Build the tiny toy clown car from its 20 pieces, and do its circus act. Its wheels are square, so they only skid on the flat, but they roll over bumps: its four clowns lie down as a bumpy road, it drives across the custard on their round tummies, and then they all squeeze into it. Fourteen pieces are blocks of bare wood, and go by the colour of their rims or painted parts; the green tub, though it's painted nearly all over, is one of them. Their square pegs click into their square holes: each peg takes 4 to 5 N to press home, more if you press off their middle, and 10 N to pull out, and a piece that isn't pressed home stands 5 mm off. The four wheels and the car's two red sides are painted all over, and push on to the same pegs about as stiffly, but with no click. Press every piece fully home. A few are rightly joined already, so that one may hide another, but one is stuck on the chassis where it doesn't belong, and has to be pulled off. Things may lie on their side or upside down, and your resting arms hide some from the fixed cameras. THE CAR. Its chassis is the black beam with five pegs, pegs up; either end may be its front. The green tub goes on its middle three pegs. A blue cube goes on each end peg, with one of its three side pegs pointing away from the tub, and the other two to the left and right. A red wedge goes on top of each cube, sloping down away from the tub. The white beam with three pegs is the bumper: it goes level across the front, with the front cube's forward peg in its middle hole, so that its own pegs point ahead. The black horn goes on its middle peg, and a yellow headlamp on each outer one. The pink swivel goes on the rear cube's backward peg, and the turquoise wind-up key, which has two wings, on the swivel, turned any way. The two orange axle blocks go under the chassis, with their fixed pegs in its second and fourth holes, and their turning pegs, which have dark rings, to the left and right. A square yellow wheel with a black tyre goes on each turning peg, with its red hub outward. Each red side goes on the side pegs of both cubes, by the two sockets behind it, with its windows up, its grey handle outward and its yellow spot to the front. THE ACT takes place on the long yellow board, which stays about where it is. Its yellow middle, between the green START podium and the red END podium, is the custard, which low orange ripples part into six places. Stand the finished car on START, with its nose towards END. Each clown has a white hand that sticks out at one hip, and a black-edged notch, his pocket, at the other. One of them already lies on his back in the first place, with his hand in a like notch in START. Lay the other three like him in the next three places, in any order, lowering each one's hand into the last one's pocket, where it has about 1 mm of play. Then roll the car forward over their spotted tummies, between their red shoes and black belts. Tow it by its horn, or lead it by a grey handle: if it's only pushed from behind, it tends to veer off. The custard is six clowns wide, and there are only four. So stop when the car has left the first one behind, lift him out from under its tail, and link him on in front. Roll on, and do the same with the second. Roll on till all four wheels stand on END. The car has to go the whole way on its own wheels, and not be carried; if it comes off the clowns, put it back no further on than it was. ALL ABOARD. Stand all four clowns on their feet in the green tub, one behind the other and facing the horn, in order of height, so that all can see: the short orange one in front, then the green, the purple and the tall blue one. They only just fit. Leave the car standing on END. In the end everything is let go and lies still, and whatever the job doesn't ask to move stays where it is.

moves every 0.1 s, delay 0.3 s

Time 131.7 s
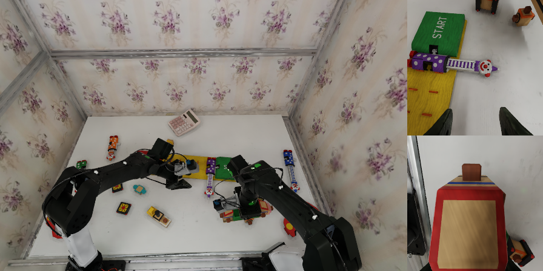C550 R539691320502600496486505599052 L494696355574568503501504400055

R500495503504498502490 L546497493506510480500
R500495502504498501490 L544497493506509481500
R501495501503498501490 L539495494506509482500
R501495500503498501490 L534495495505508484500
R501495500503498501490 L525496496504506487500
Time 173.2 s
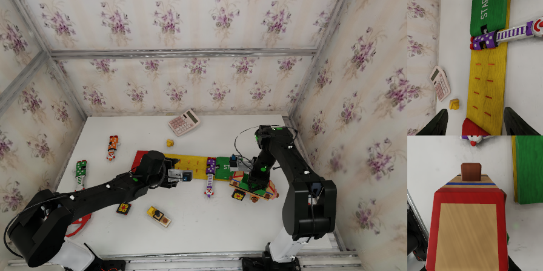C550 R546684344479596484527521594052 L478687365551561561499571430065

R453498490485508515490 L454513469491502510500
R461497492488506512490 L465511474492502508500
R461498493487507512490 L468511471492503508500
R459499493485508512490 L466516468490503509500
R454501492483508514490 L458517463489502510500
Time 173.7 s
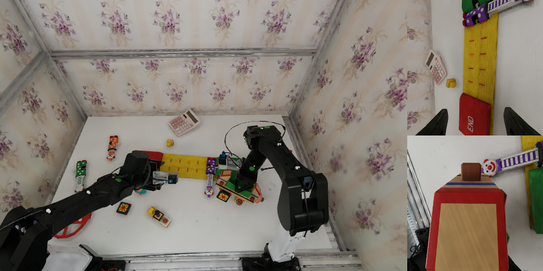C550 R533683342467591476527534590052 L464686361544567560495568427065

R462501492486507512490 L468514469490502507500
R461501493485507512490 L470518467488502508500
R459502495485508512490 L469524464485502510500
R455505495483508512490 L463527461483502511500
R449507494481508513490 L464527460481502512500
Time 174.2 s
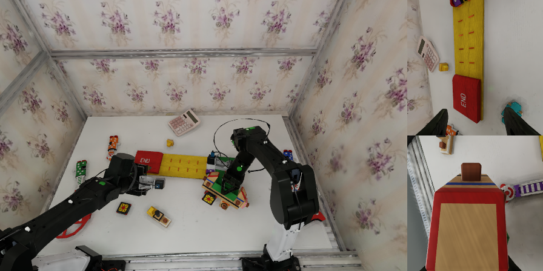C550 R521684340457584466528548583052 L451687355537573557490564424065

R446507495480508514490 L466528461478502513500
R452504497482508514490 L473527464479503511500
R454503497482509513490 L474525467478502512500
R455501496482509513490 L474522470477502513500
R465498498486507511490 L480514476482502510500
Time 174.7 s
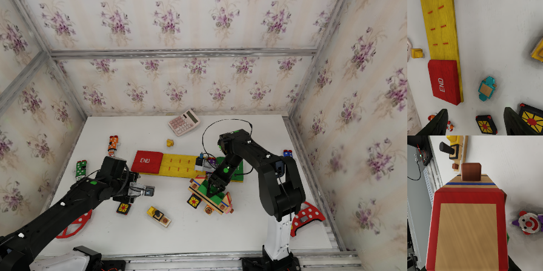C550 R507689338449573455528564572052 L439693347526586545484549415065

R469498498487506511490 L478514475481502511500
R473497499488506510490 L478513473480502511500
R477496499489506509490 L480511476482502510500
R479497499490505509490 L481510475482502509500
R480496498491504508490 L482508474483502508500
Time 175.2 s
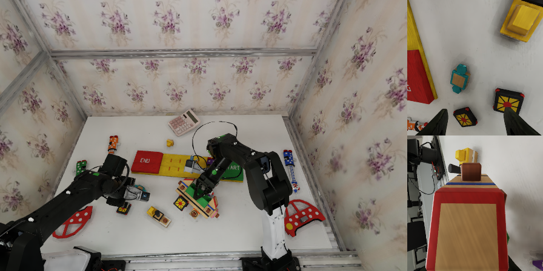C550 R495692337442562448526575560052 L431701341513596524478527406065

R482496498491504508490 L484506476484502507500
R485496499492504507490 L486505477486502506500
R488495499493504507490 L487504477486502505500
R489495499494503506490 L489503478488501504500
R490495498494503506490 L491505479489501503500
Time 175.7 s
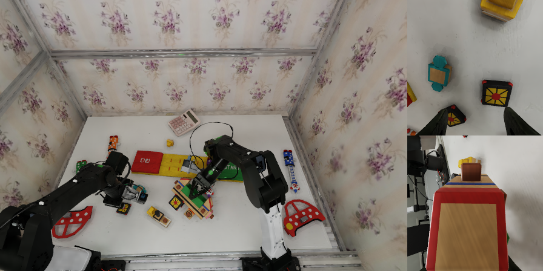C550 R491693337439558447526579556052 L427704339505599511475512404065

R490495498494503506490 L493507480491501502500
R490495498494503506490 L493508481492501502500
R491495498494502506490 L494507481492501502500
R491495497494502506490 L494506481492501501500
R491495497494502506490 L494505481492501501500
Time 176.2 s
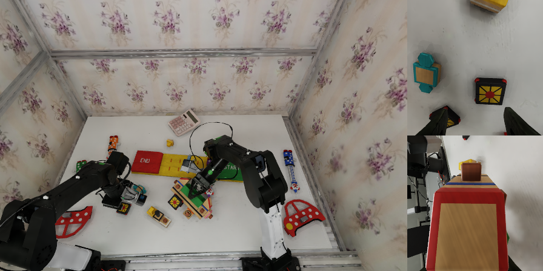C550 R491693338438558447526579556052 L425705338503600506475507404065

R491495497494502506490 L495505481492500501500
R491495497494502506490 L495505481493500501500
R491495497494502506490 L495504481493500501500
R492495498495502505490 L495504481493500501500
R494496498496502504490 L495504480493500501500
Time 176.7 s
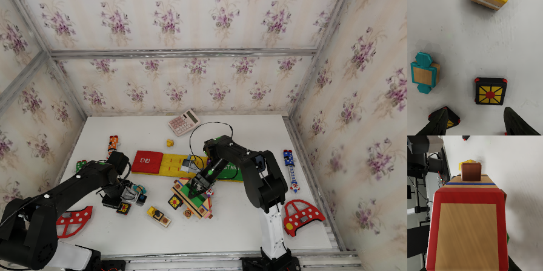C550 R491693338438558447526579556052 L425706338502600506474506404065

R496496499497501503490 L495504480493500501500
R497497500498501502490 L495504480493500501500
R498498500 L495504480493500501500
R498497499 L495504480493500501500
R498497500 L496502482493500501500
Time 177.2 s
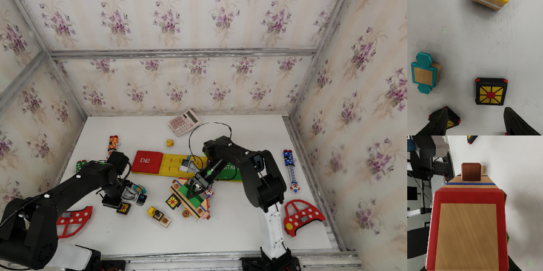C550 R489692337435554446524582553052 L425706338502600506474506404065

R498497500 L497500487495500501500
R498497500 L498499492
R498497500 L499498495
R498497500 L499498496
R499498499 L499498496
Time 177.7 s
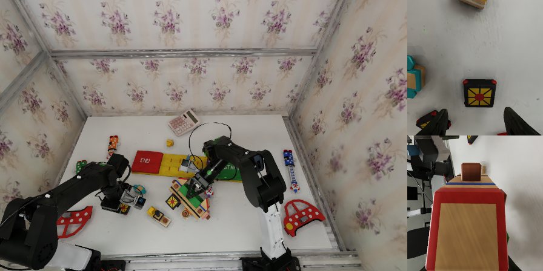C550 R489692337435554446523582553052 L424707334501600501474501403065

L499498496
L499498497
L500498497
L500498497
L500498497
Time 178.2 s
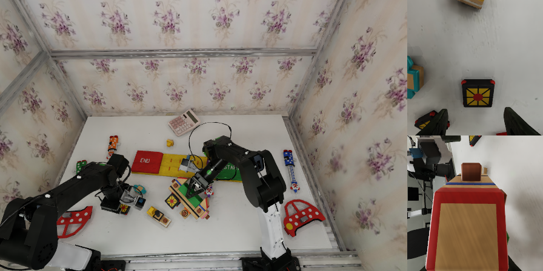C550 R489691337434552446523582552052 L424707334501600500474500403065

L499498497
L499498497
L500499497
L500498498
L500498498
L500505498
L499511498
L499517499
L500519501
L501518504
L501517505
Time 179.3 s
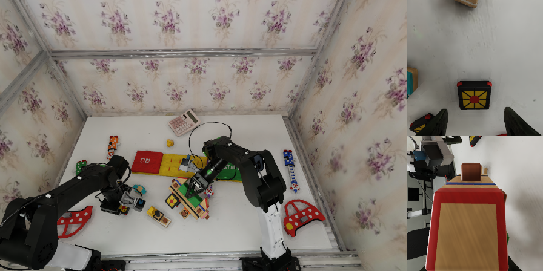C550 R489691337434552446523582552052 L423709332501600498474499403065

L501513505
L501512504
L501508503
L501506503
L500504502
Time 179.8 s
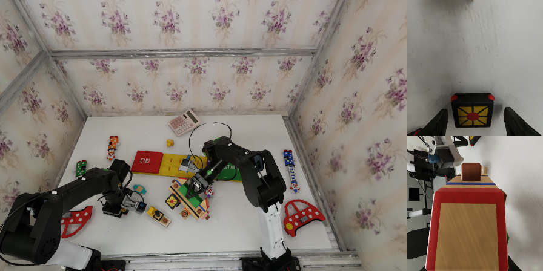C550 R489691337434552445523583551052 L423714332501600499474499403065

L500504501
L500503500500501500460
L500503500500501500460
L500503500499501500460
L500503500499501500460
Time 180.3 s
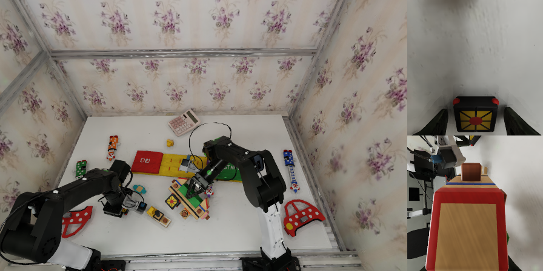C550 R489691337434552445523583551052 L424715333501600500474500403056

L500503500499501500460
L500503500499501500460
L500503500
L500503500
L500503500
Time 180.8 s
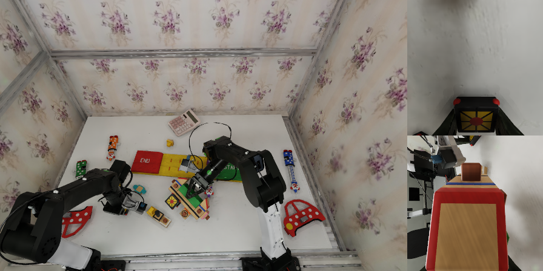C550 R489691337434552445523583551052 L424715333501600500474500403042

L500503500
L500499500
L500496500
L500484500
L500471500
L509461498503503500490
L518456495506505501490
L520462491506506501490
L526467488506506502490
L528470488508506503490
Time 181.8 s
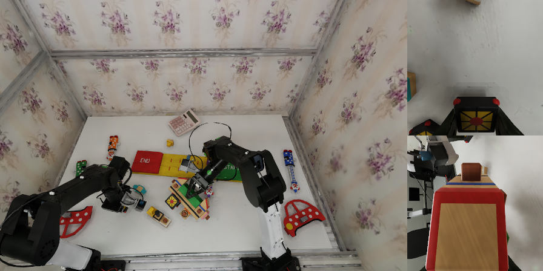C550 R489691337434552445523583551052 L425708333501600502470502405042

L532469488510507504490
L534468490513507502490
L533469492514505502490
L533470493514505501490
L535472493514505500490
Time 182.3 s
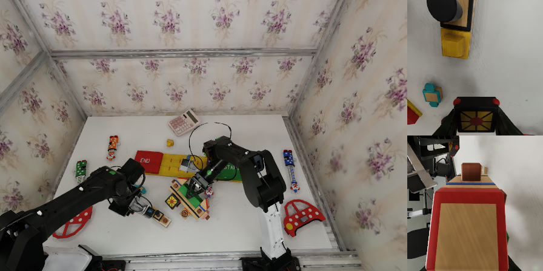C550 R489691337434552445523583551052 L437699328499600510456508411042

L537474493515505498490
L536476494515505497490
L538480494515505495490
L541483496516505493490
L541486496515505492490
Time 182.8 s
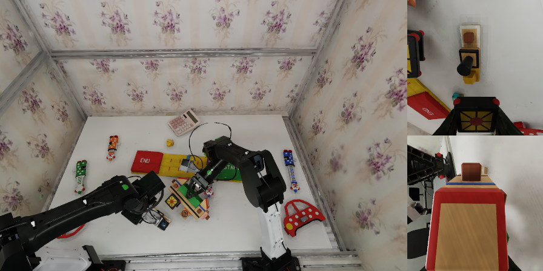C550 R489691337434552445523583551052 L452692323499597523441519421042

L545488498515505490490
L548489498516506489490
L546489499515505488490
L543491501514505488490
L538492503512503488490
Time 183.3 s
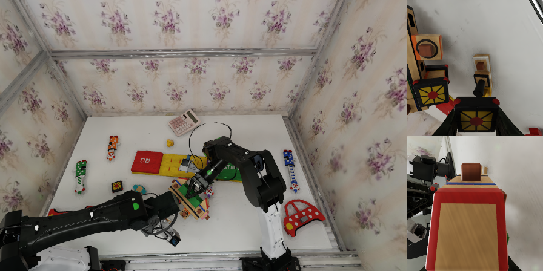C550 R489691337434552445523583551052 L466690317506593536431530434042

L534493503511502489490
L525494503508501491490
L520497504506500492490
L516500506505500493490
L514502506505500495490
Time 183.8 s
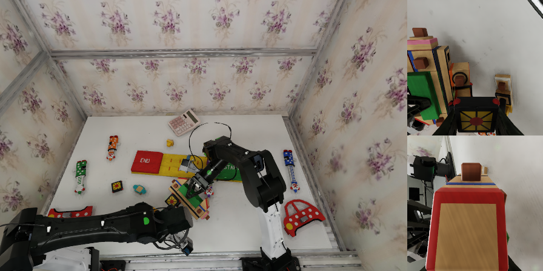C550 R489691337434552445523583551052 L479690315517587546428543446042

L513501506505500495490
L512500507504500495490
L510500508504499495490
L508500508503499496490
L507500508503499496490
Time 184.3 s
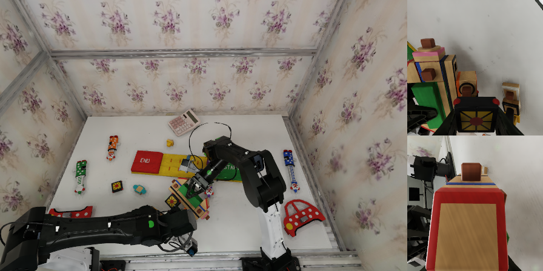C550 R489691337434552445523583551052 L483693316521585548428547448042

L506498507503498496490
L505496505503499496490
L505495504502499496490
L505495504502499496490
L505495504502499496490
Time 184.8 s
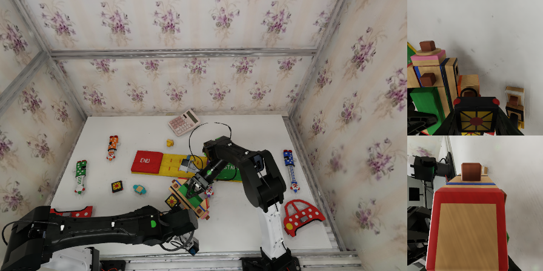C550 R489691337434552445523583551052 L484694317521585548429547449042

L505495504502499496490
L505495503502499496490
L504495503502498497490
L504495503502498497490
L504495503502498497490
L504495503502498496490
L504495503502499496490
L504495503502499496490
L504495503502499497490
L503495503502498497490
L503495503502498497490
L503495503502499497490
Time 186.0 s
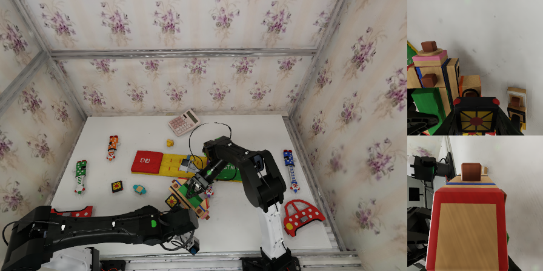C550 R489691337434552445523583551052 L484694317522585549429548449042

L503495502502499497490
L503496502502499497490
L503496502502499497490
L503496502502499497490
L503495502502499497490
L503496502501499497490
L503496502501499497490
L503496501501499497490
L502497504
L502498506501500498490
L501500508
L501500508500501499490
L501501505
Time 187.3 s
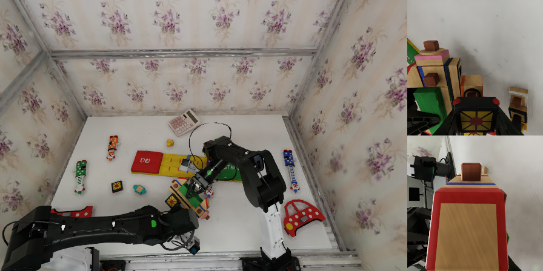C550 R489691337434552445523583551052 L484694318522584550429549449042

L503500502
L504500500
L503500500
L503500500
L503500500
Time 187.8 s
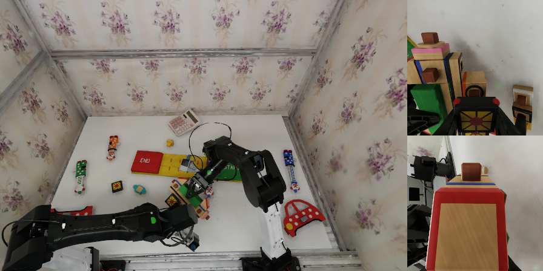C550 R489691337434552445523583551052 L484694321522584550429549449042

L503500500
L503500500
L503500500
L502500500
hold
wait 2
